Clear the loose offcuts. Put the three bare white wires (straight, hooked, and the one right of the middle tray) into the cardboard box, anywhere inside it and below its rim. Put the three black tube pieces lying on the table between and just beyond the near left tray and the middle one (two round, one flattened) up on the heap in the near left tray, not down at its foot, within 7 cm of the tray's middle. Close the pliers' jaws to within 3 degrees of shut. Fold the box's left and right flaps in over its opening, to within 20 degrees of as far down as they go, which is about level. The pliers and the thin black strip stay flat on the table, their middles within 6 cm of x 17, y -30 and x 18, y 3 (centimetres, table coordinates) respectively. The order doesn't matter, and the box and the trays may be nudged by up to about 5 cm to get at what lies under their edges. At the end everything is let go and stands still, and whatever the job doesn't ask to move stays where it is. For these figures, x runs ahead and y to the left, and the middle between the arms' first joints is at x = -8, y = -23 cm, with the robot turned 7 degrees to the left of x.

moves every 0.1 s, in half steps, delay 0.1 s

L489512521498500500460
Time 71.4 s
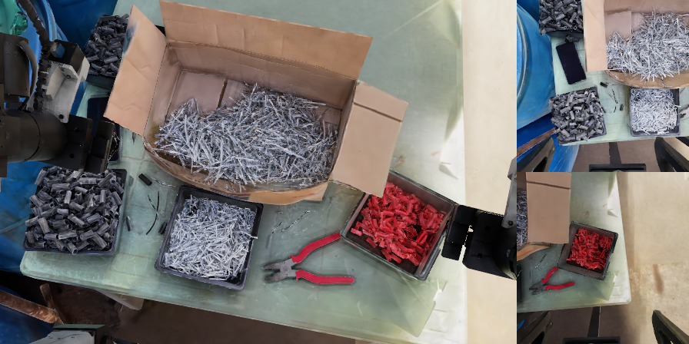C567 R574647290512590543597500474094 L441647325512589545597500474093

L476524542496498500460
L466538562494498500460
L462542572496500500472
L466536568498504500481
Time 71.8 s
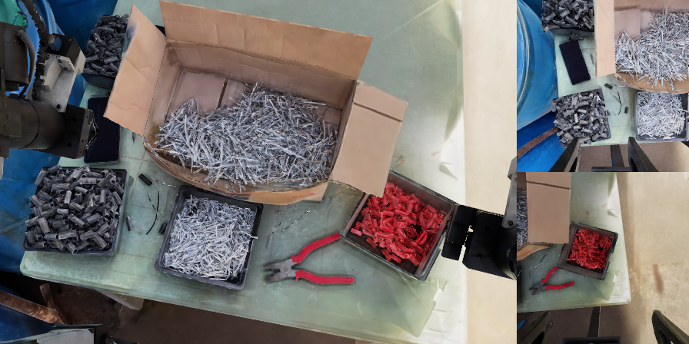C567 R574647290512590543597500474094 L437651331510590541597500477038

L470534568502504500495
L472536570
L474534572506502498500
L482542573508502498500
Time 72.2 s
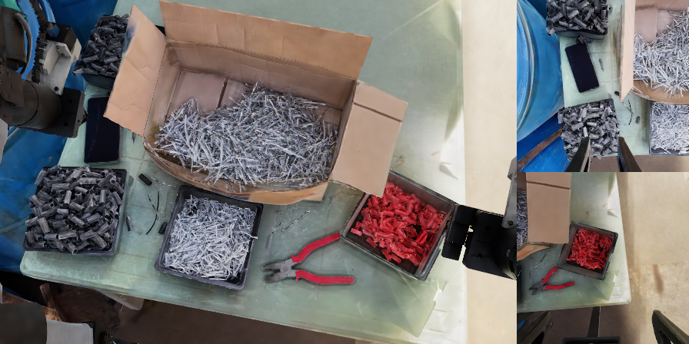C567 R574647290512590543597500474094 L431659341509591539597500477027

L491548575508502498500
L496550570508502498500
L499536550506502498500
L507532542506502498500
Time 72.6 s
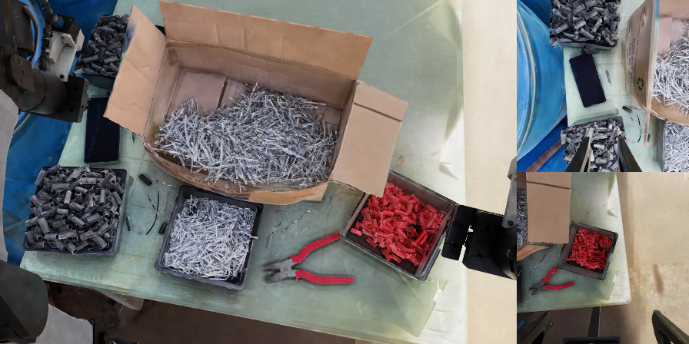C567 R574647290512590543597500474094 L429667351509591541598501478027

L510528533506500496500
L512530533
L514534529
L516528527
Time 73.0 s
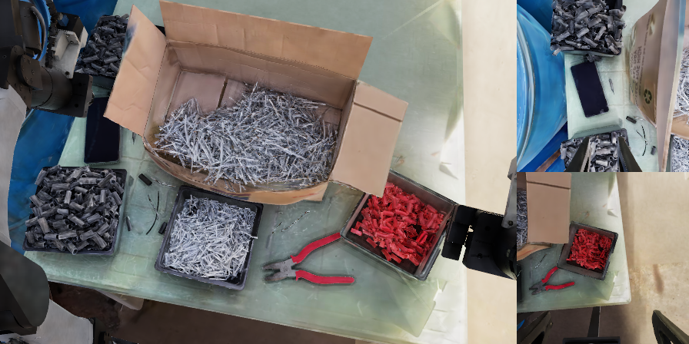C567 R574647290512590543597500474094 L429671356508590543598501479027

L515524521
L513520517
L511520515
L511522513
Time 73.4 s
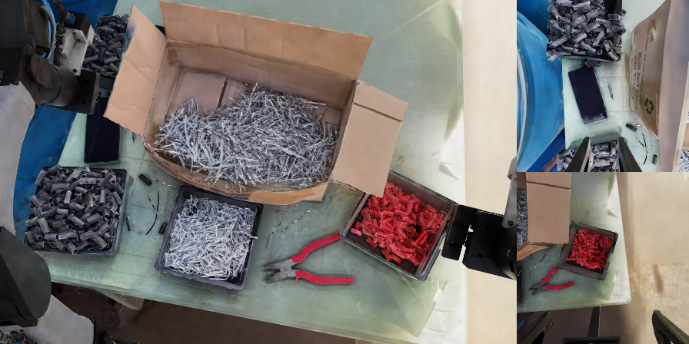C567 R574647290512590543597500474094 L430673359509589544598501478027

L511524513
L509522509500500498500
L508516506
L506512502
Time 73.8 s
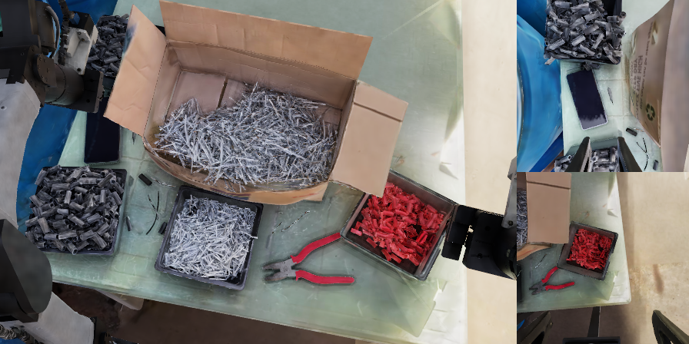C567 R574647290512590543597500474094 L431676361509589545598501478027

L506506502
L506504502
L506506500
L506504500
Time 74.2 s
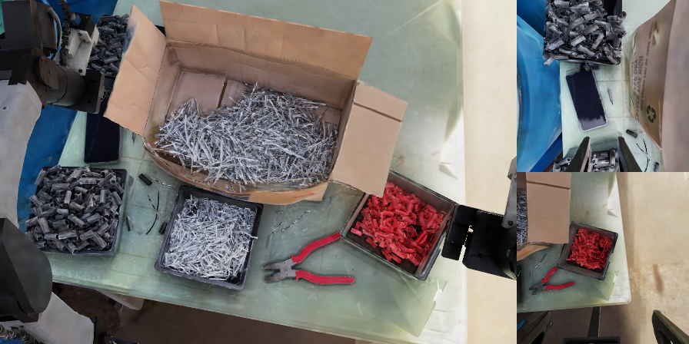C567 R574647290512590543597500474094 L431676361509589545598501479027

L504504500
L502504500
L500504498
L500504498
hold
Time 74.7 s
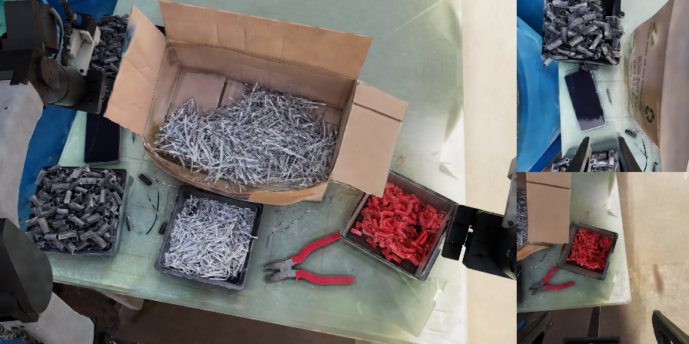C567 R574647290512590543597500474094 L431676361510589545598500479027

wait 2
L516494497
L532488492
L555478485
L569468476
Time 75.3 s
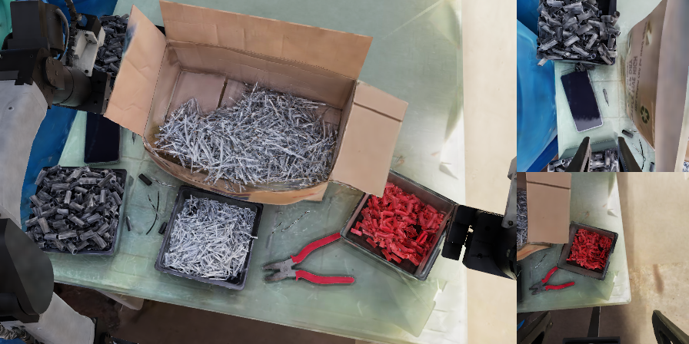C567 R574647290512590543597500474094 L435677361511589544597499478027

L576466469
L576464465500494502500
L572474470502492502500
L568488472502490504500
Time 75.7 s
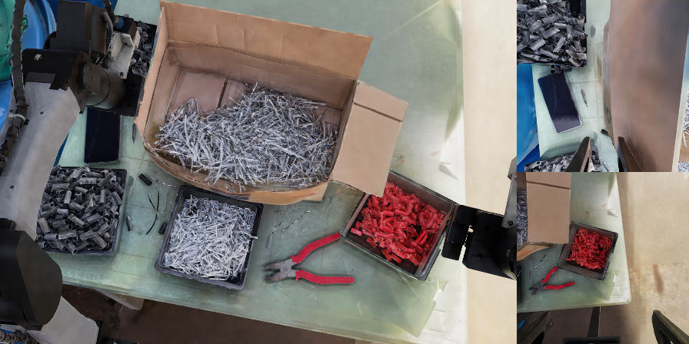C567 R574647290512590543597500474094 L449676358512590542597499475027

L539492480502490502500
L531500486504492502500
L526502494508492502500
L528506496508492502500
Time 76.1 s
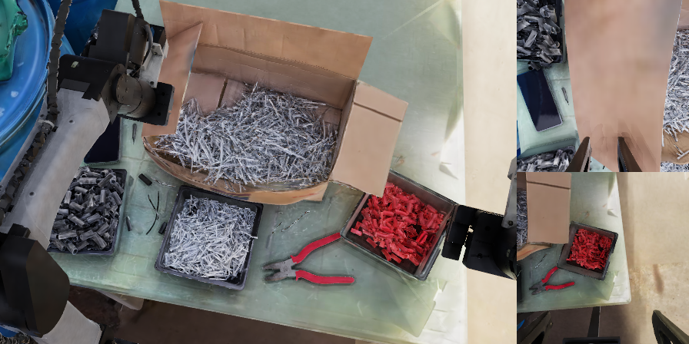C567 R574647290512590543597500474094 L459678355512591540597498476027

L522496499508494502500
L512494503510494501500
L504498508510494501500
L504504506508496504500
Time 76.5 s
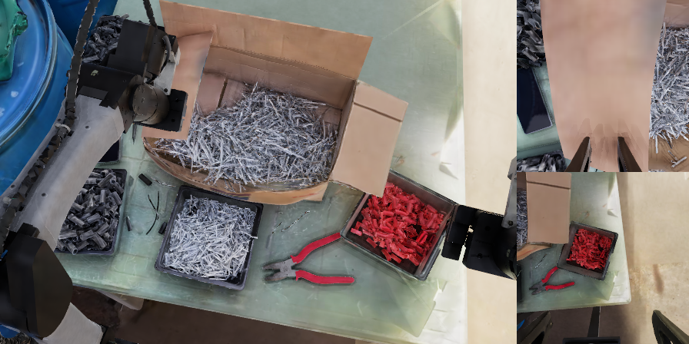C567 R574647290512590543597500474094 L463682354512591541597498477027

L506500504508496504500
L504498506508498502500
L504500506506498502500
L502500506506498502500
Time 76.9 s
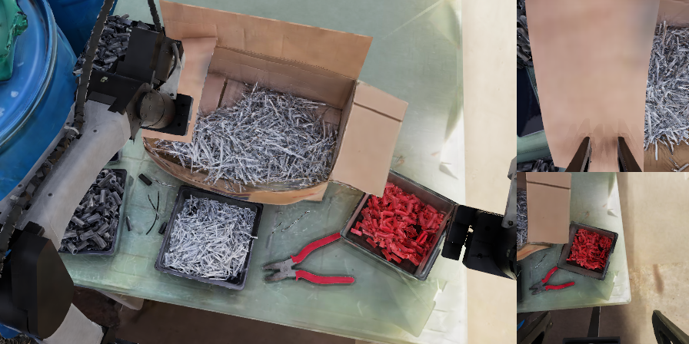C567 R574647290512590543597500474094 L465684354511590541597498477027

L504502506506498502500
L502502504504498504500
L500498504504496504500
L496494504504496504500
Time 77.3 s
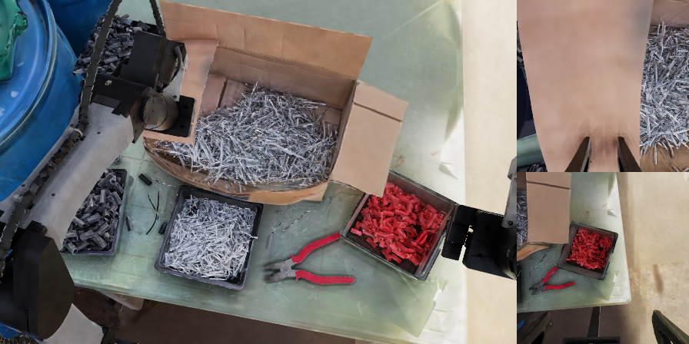C567 R574647290512590543597500474094 L466685354512590542597498477027

L494494504504496504500
L492494504
L492496502
L494496502
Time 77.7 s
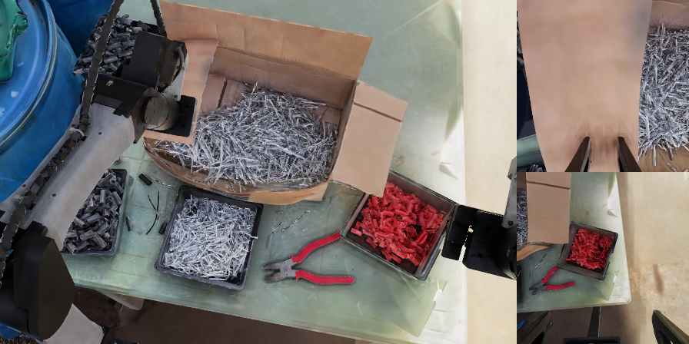C567 R574647290512590543597500474094 L466685355511590543598499478027

L496496502
L498494500
L500496500
L500496500
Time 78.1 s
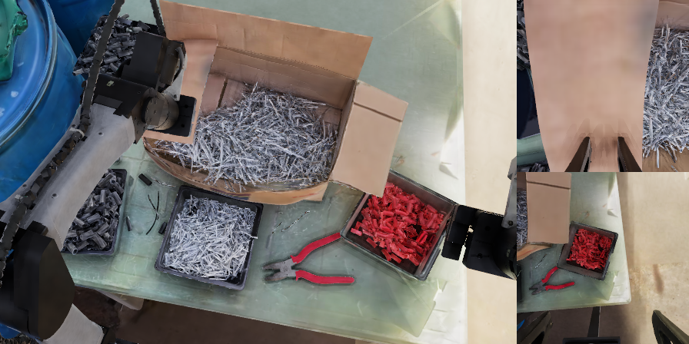C567 R574647290512590543597500474094 L465685355509589544598500479027

L500496500
L502496500
L500496500
L502496500
L500496500
L500496500
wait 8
L497486478506506498500
L493474456512512495500
L490486432520518493500
L490498426524520493500
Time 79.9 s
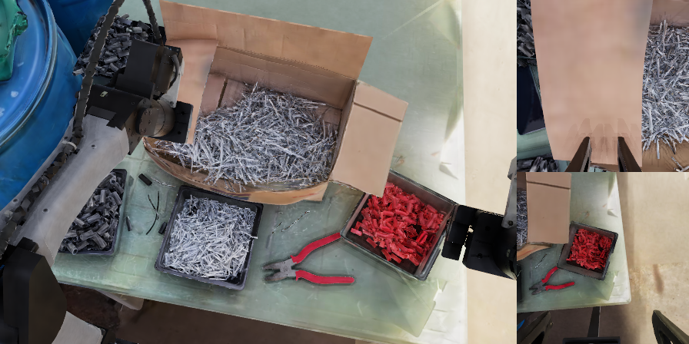C567 R574647290512590543597500474094 L464683350511588546597500477027

L496516434524522493500
L501530446524522493500
L503538452525522490500
L503540454527522490500
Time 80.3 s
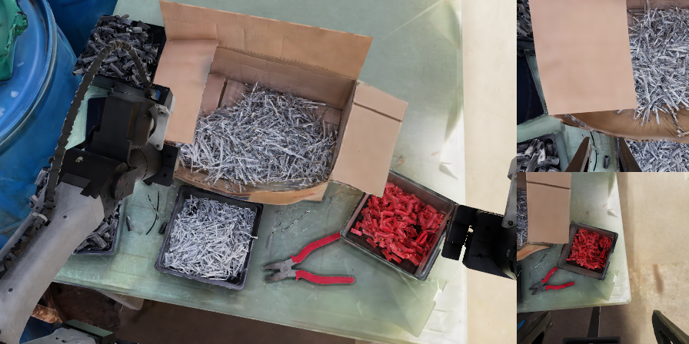C567 R574647290512590543597500474094 L462686336518582554595500469027

L508544459529524488500
L510540473531524488500
L513538483529522488500
L514522495523518491500
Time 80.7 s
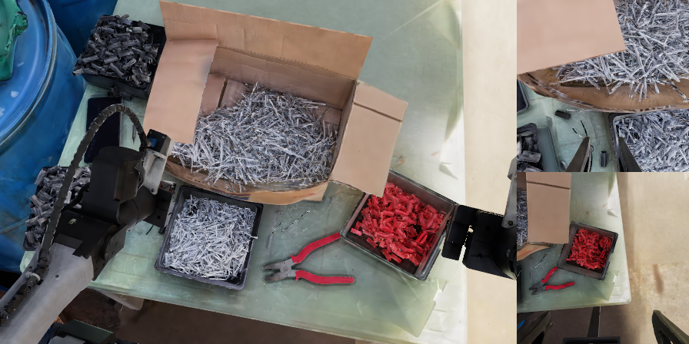C567 R574647290512590543597500474094 L461696326527575560592499460027

L516514507521518491500
L517510515521518491500
L515518513517516491500
L515520509514516493500
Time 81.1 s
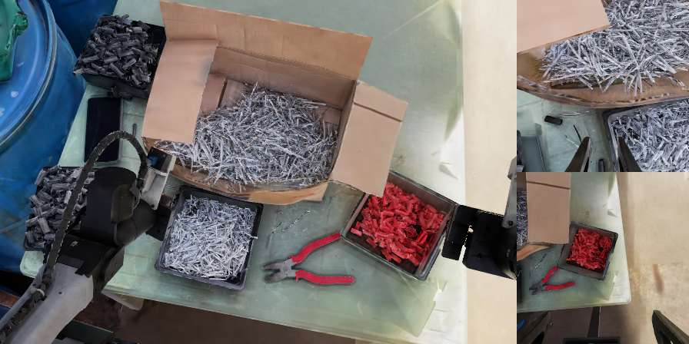C567 R574647290512590543597500474094 L462701324534569564589500454027

L515514509512514493500
L513512509512512495500
L513512511510512495500
L511516511508512496500
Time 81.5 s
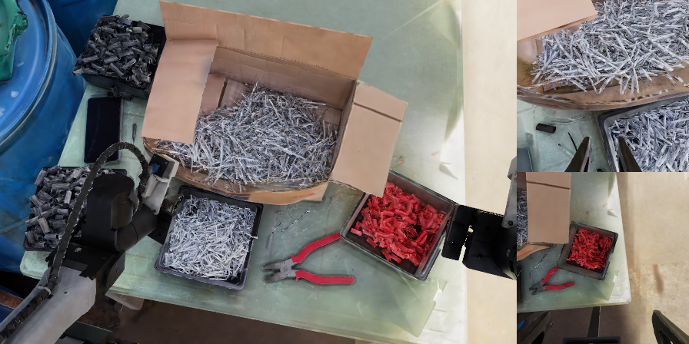C567 R574647290512590543597500474094 L463703324539565565586500449027

L511518509508510496500
L508512508506508496500
L508506506506508498500
L506500506504506498500
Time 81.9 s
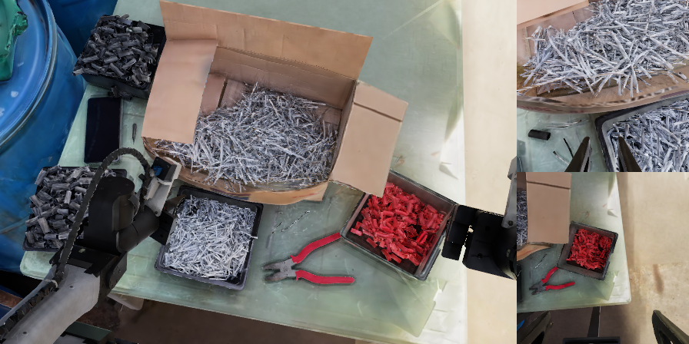C567 R574647290512590543597500474094 L464705325542563566585500447027

L504502504
L502506502
L502508502
L500506500
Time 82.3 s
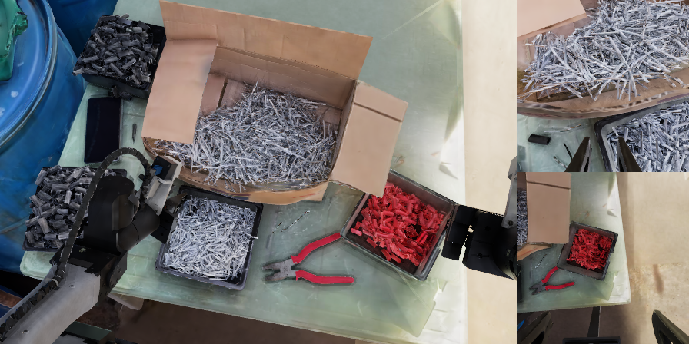C567 R574647290512590543597500474094 L465705326543562566584500446027

L500504500
hold
hold
L504504504
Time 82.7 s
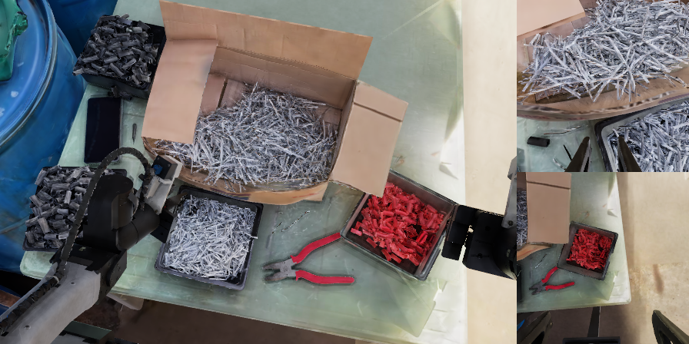C567 R574647290512590543597500474094 L465705326544561566583500445027

L507502510
L509496515
L511486521
L512474527
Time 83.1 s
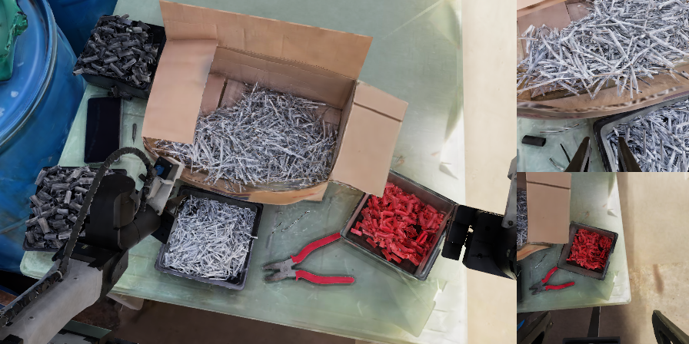C567 R574647290512590543597500474094 L465708326544563564583499444027

L514468531506498500500
L514468529
L512472527
L510474525
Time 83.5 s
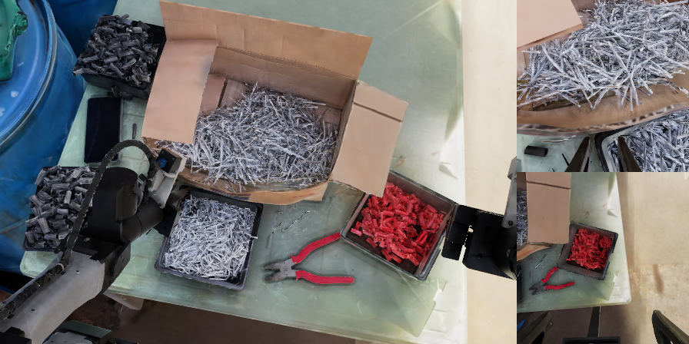C567 R574647290512590543597500474094 L467705329544562565583500444027

L510476525
L514476533
L518474539
L521472543506498498500
